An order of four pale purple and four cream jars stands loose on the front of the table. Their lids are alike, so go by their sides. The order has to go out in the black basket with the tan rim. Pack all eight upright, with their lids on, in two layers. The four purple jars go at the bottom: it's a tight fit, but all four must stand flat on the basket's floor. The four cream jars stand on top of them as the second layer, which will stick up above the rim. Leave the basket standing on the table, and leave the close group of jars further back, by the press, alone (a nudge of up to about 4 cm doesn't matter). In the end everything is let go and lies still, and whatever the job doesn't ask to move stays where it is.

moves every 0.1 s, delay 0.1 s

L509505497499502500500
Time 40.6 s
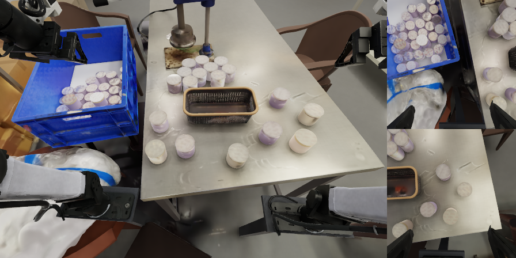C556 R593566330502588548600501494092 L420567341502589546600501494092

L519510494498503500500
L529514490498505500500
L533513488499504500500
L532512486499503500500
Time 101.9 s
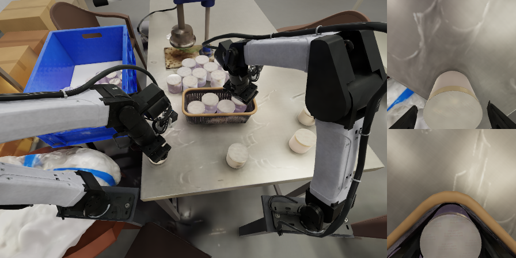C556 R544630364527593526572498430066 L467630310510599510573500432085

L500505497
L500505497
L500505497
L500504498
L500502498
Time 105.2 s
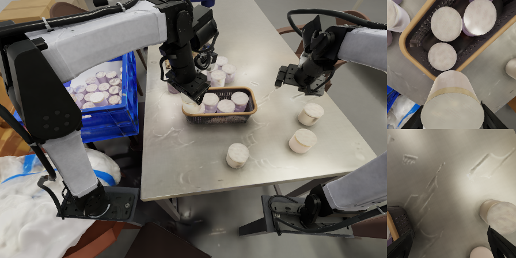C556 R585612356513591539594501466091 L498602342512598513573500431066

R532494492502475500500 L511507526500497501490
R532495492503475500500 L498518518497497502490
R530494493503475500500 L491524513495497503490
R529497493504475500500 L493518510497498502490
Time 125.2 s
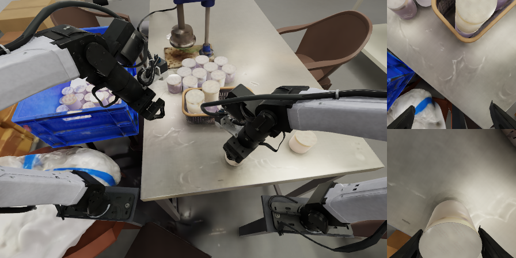C556 R531626308486598515574500568066 L467602330524593527575500434091

R493439521503507504490
R495436530503509504490
R497449539503509504490
R499467544501508502490
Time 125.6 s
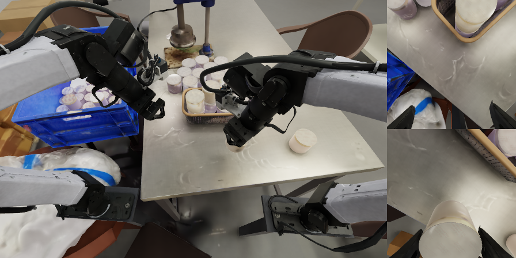C556 R530609313485597517577501564066 L467602330524593527575500434091

R502480539499506500490
R502487540499505500490
R502490543499504501490
R502493543499504501490
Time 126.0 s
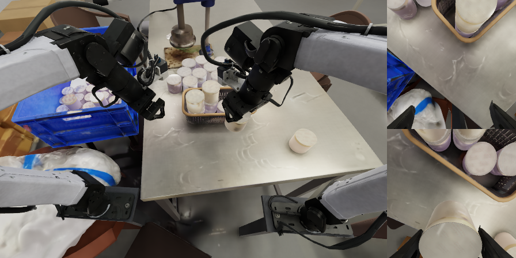C556 R530603326487598518583500556066 L467602330524593527575500434091

R503496543499503501490
R502496543499503502490
R502495542499503502490
R502496541498503502490
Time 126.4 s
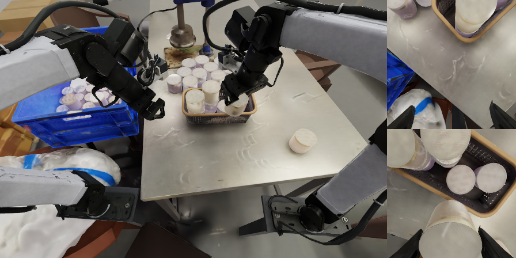C556 R531603341489598518586500550066 L467602330524593527575500434091

R502496538499503502490
R502497535499503502490
R502497524
R500503512498500501490
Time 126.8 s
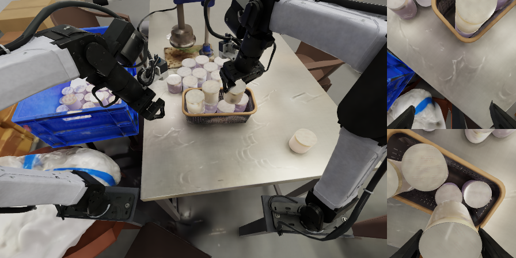C556 R531603353490598518589500546066 L467602330524593527575500434091

R499508503497499500490
R498510500497499499490
R499511499497499499490
R500512499497499499490
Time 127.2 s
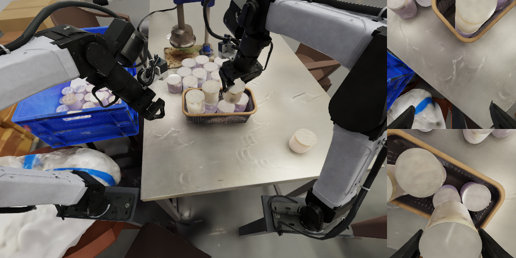C556 R531605354491598516589500545066 L467602330524593527575500434091

R499514498496499499490
R499516497496499498490
R498517496496499498490
R498515496496499498490
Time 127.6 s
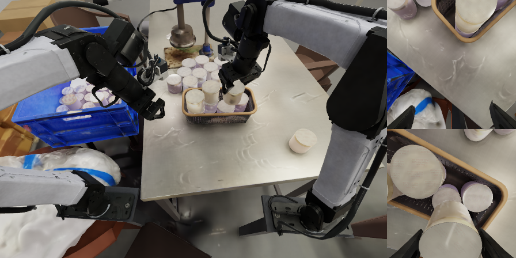C556 R531607354492599515589500546066 L467602330524593527575500434091

R499511498497499498490
R500509498
R500507499
R500507499
